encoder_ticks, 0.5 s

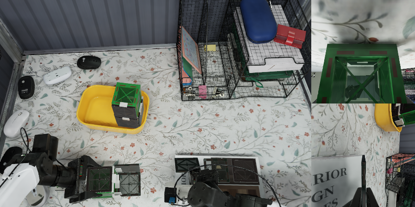R joints 66 60 25 -13 34 -43, 190 -95 94, 72 29 -63, 66 -2 75, 6. L joints 1 77 36 -50 44 -88, 184 186 62, 0 -72 -70, 100 1 0, 77. Camera -5 11 864, 49 -1 -87, -5 -100 -1
2804,2726,2334,1897,2437,1555,6,2063,2924,2458,1474,2550,1046,77

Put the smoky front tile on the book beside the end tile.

2789,2723,2327,1906,2449,1549,0,2064,2928,2462,1470,2527,1055,36
